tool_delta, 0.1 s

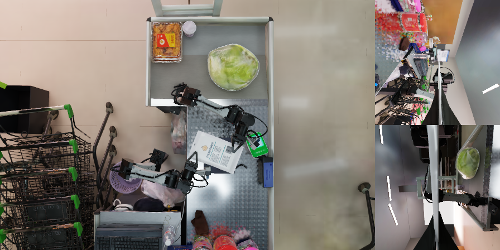R 13 1621 -114, 34 0 94, -3 100 0, 1. L 216 1625 -99, -35 0 -94, 3 -100 -1, 2. Camera 1976, -2 100 2, 100 2 0

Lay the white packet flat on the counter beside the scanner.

R500500500500500500499 L500500500500500500498
